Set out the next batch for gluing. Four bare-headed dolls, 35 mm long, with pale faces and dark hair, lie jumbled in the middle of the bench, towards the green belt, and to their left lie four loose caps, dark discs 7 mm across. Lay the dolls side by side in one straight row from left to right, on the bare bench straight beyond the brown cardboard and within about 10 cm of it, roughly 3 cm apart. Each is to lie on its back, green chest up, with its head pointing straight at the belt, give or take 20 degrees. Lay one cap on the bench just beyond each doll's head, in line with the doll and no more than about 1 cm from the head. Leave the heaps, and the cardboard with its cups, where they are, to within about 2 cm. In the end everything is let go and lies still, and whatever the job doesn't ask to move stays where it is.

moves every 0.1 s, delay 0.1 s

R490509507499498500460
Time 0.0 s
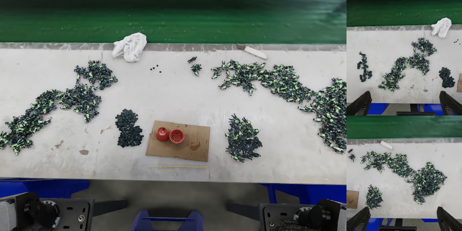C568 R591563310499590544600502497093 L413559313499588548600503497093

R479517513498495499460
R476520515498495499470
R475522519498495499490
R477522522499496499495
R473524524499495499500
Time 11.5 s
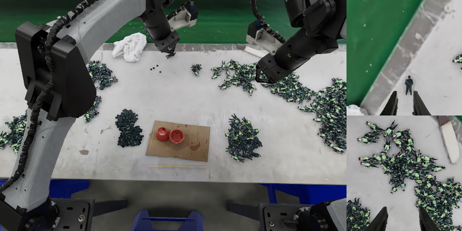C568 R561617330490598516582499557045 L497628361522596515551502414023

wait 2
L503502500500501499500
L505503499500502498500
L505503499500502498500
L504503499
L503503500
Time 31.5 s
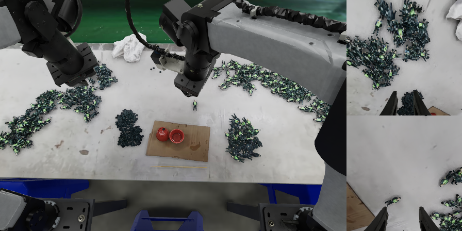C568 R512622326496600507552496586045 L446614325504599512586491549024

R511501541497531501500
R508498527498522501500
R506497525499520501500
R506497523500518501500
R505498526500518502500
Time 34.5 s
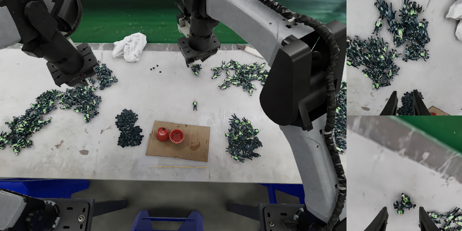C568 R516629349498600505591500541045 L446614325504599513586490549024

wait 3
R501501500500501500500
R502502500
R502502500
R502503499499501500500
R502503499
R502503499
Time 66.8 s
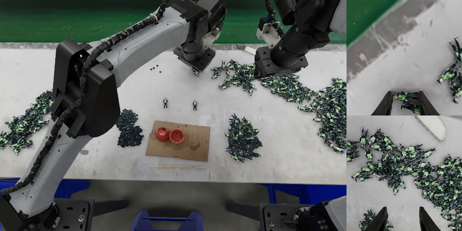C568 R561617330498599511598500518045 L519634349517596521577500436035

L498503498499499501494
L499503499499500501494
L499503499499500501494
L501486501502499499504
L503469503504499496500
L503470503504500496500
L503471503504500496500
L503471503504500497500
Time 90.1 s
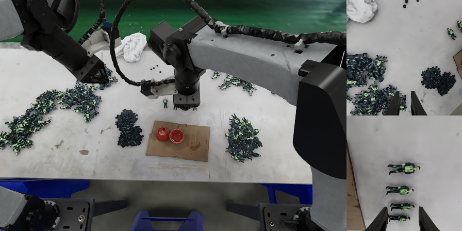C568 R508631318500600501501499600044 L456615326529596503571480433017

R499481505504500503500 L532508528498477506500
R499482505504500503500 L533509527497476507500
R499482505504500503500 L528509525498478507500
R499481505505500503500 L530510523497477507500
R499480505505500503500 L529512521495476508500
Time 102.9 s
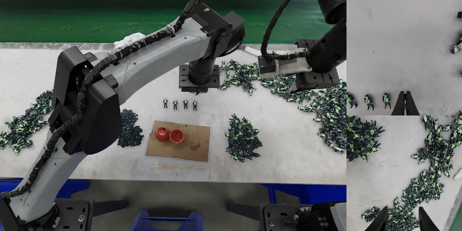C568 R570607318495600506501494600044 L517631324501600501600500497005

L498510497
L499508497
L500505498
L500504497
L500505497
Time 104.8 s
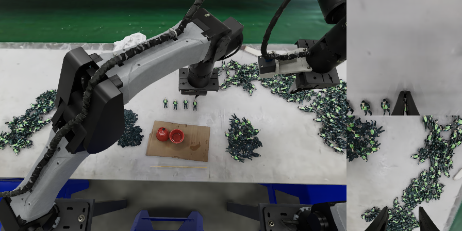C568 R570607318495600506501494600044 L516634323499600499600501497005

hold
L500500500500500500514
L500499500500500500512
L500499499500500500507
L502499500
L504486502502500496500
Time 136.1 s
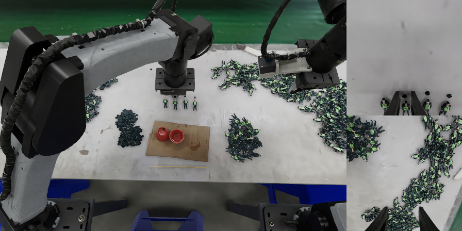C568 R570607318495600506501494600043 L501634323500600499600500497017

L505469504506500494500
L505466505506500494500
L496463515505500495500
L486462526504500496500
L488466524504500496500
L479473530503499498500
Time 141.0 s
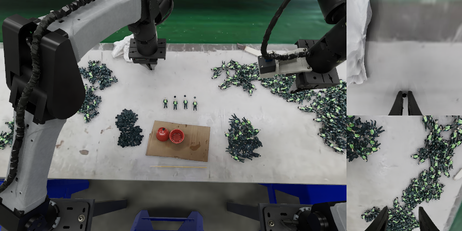C568 R570607318495600506501494600043 L483634348500600499600500497007

L499503499
L499503499
L499503499
L501489501502500499506
L502474504505501497500
L502475504505500497500
L502476504505500497500
L502476504505500497500
L502476504504501497500
L503476504504501497500
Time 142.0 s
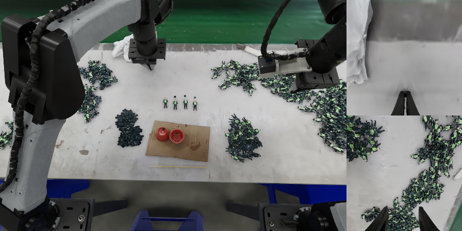C568 R570607318495600506501494600043 L483634348500600500600500497005

L503476504504501497500
L503477505505501497500
L505478505505501497500
L505482505505501497500
L504491503503501498500
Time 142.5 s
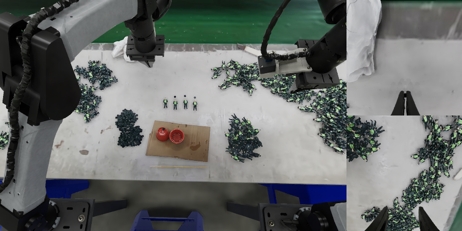C568 R570607318495600506501494600043 L482630348501600502600499498005

L503499502
L503503501
L503503500
L502503500
L502503500
L502503500
L501503500
L501503501
L501503501
L501503500
L508492488
L514481476
L520482464
L524481457500499499500
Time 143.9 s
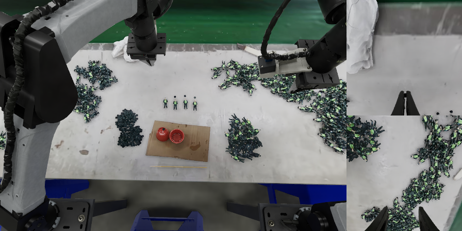C568 R570607318495600506501494600043 L485627346502600503600498496005

L523484457501498498500
L515489473502496498500
L512500478502496498500
L512507480502496498500
L510511478501496498500
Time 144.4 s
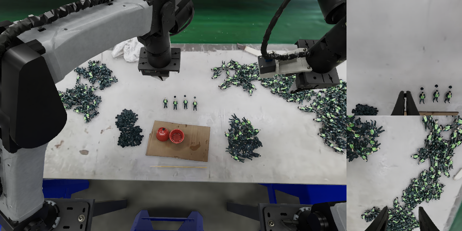C568 R570607318495600506501494600043 L493625331502600502600498494005

L510505485502496498500
L508498493503497497500
L504493499503497497500
L500492500502497498500
L499493499
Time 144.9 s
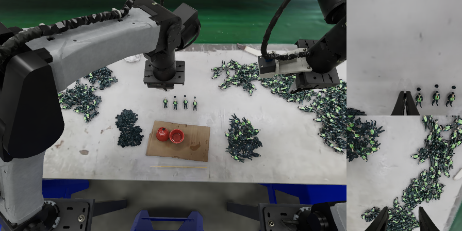C568 R570607318495600506501494600043 L496629326503600503600498495005

L498494498
L498494498
L497501497499498501500
L497507497498499502500
L496513496496500503500
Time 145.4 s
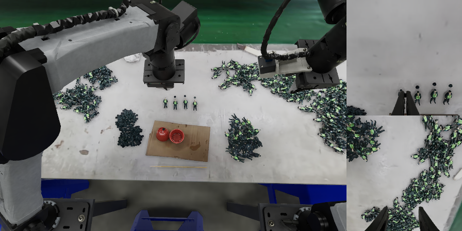C568 R570607318495600506501494600043 L496628326503600504600497496005

L496516496496500503500
L496518495495500504500
L495521494495500504500
L495524494494500505500
L495523494494500504500
L495522494495500504500
L496519494495500504500
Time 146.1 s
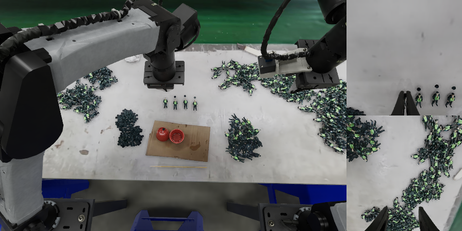C568 R570607318495600506501494600043 L495629326503600502600498497005

L496518494496500503500
L496518494496500503500
L496518494496500503500
L497516495496500503500
L498515496497500503500
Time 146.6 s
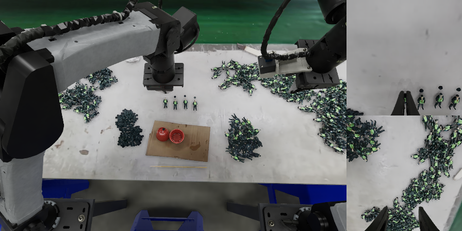C568 R570607318495600506501494600043 L495631325502600501600498497005

L498515496497500503500
L498514496497500502500
L498510497498500502500
L498505498
hold
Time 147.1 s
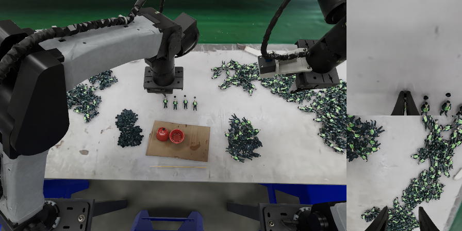C568 R570607318495600506501494600043 L494634324500600499600500497005

hold
L500500500500500500514
L501499500500500500510
L502499500500500499506
hold
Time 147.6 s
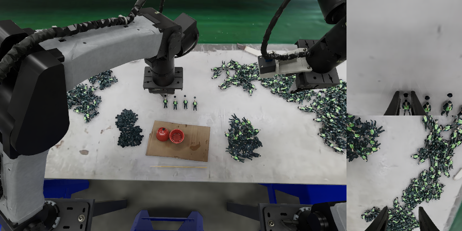C568 R570607318495600506501494600043 L494634324499600499600501497016

L503486503503500497500
L505472505506500495500
L505469505506500494500
L505467506507500494500
L491466508506500495500
L476469510504500496500
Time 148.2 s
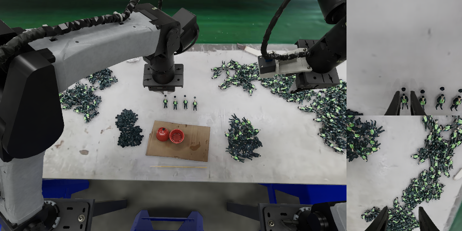C568 R570607318495600506501494600043 L495631325502600502600498497016

L475474509503501497500
L468472512503501497500
L466471511503502497500
L467471508503503497500
L466460509503503498500
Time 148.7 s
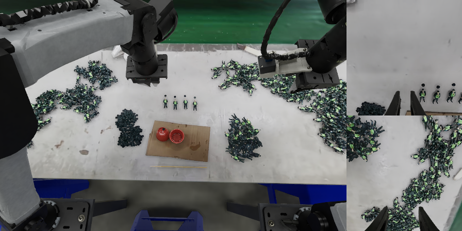C568 R570607318495600506501494600043 L484626329504600503600496500016

L465451509503504498500
L476444507502504498500
L487438507503504498500
L496450503503504498500
L497466496502503499500
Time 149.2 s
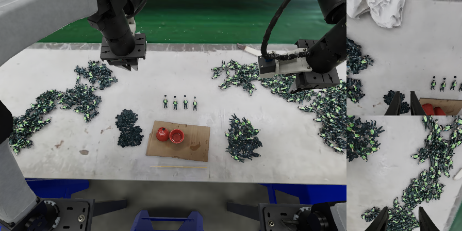C568 R570607318495600506501494600043 L474612335505600505600495500016

L496481491
L498484493
L499484497502502499500
L499484498502502498500
L500485499503502498500
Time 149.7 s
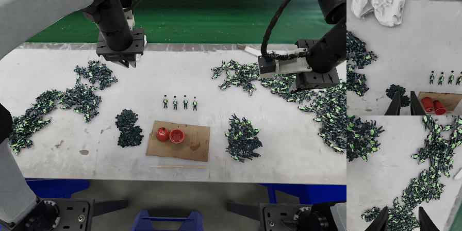C568 R570607318495600506501494600043 L473609333504600503600496499016

L501487500503502498500
L501492501
L501498502
L501501502
L501501502
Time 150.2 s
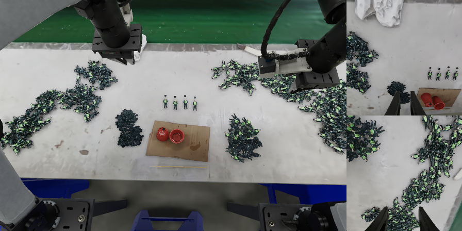C568 R570607318495600506501494600043 L473605333506600506600494497016

L501502501
L500503501
L500503500
L500503500
L500503500
L500503500
L500503500
L500503500
L500503500
L500503500
L500503500
L500502500
hold
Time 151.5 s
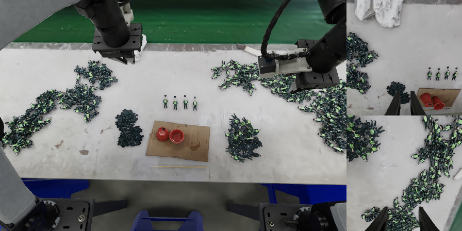C568 R570607318495600506501494600043 L473605333506600506600494497016

hold
hold
hold
hold
hold
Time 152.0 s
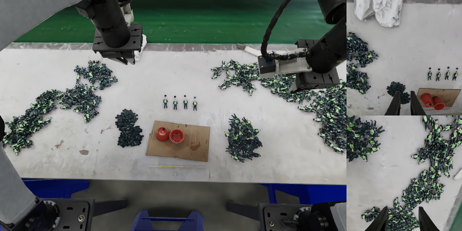C568 R570607318495600506501494600043 L473606333506600505600494497016

done
